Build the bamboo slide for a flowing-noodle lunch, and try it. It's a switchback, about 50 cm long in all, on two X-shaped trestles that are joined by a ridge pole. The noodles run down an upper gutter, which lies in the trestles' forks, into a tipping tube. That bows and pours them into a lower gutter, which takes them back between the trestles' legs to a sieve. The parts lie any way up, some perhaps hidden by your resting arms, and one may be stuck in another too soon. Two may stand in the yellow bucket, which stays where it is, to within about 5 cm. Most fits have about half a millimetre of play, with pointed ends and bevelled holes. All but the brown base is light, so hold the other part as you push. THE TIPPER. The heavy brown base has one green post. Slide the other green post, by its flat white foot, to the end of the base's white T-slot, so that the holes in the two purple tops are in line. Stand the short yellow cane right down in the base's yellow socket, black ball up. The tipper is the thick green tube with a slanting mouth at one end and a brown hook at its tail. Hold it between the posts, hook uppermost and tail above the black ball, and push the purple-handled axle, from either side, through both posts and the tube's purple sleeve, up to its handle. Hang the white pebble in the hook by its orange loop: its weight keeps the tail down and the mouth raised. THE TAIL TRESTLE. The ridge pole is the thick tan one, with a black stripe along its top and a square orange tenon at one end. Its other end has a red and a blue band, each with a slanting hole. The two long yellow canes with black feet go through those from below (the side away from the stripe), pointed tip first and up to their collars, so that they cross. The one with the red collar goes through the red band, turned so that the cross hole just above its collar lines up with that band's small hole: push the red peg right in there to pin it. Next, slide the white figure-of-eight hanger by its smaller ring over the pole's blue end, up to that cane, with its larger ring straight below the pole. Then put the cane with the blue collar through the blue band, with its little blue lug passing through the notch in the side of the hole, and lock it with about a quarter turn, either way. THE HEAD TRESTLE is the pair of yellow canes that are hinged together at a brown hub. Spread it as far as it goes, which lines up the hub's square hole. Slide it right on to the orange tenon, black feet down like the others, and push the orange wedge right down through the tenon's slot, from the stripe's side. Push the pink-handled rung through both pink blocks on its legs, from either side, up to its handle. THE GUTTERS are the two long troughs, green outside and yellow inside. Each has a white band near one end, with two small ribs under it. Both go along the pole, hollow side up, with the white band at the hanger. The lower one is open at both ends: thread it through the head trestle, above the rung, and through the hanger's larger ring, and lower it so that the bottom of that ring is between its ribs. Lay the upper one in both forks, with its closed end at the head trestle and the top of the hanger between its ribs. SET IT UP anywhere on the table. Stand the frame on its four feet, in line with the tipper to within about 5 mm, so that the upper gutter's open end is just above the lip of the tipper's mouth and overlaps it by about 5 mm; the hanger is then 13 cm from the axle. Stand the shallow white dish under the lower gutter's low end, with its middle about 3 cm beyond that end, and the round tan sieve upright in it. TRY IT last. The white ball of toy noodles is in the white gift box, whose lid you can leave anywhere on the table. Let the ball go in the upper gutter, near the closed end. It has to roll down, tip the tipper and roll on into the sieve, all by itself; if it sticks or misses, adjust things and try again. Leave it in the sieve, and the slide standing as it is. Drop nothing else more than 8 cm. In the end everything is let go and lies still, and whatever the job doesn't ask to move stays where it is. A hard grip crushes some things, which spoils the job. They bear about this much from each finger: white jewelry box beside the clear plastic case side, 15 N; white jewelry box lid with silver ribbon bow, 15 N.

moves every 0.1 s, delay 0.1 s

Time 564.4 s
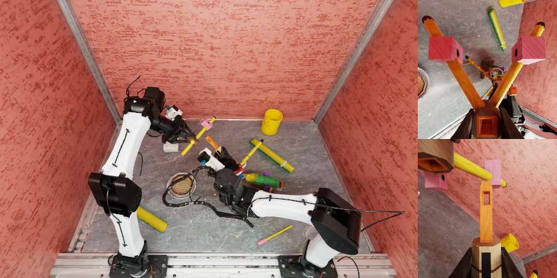C551 R512659369493505600570429508028 L485651373571570511569428508030

R497513489501501497490 L509491501501500497490
R498513492501501497490 L507491502502500497490
R499512492501502497490 L507492502503500497490
R499510492502502498490 L507493502503501497490
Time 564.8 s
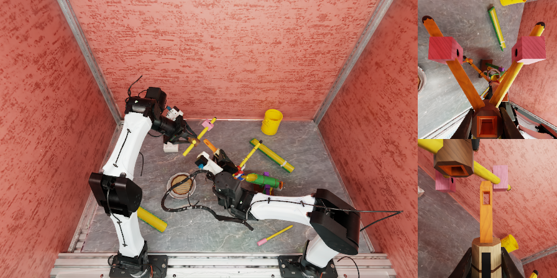C551 R511660367492505600567426509028 L486651372571569510568428511030

R498509490503502498490 L508494501504501498490
R498510489503501498490 L509494500504501498490
R499509491502502498490 L508493500504501498490
R500508493 L506490501505501498490
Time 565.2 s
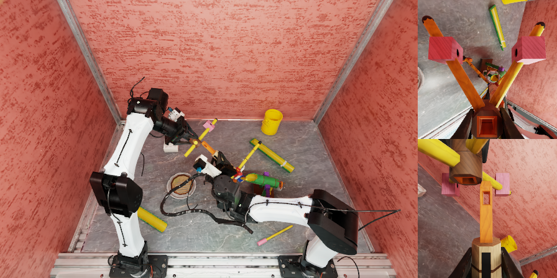C551 R510661365491504600565425508028 L487652372571570508568428513030

R500507495 L505488501506501497490
R499507496 L504488501506501498490
R500507497 L504488501506501498490
R499507497 L504487500506501498490
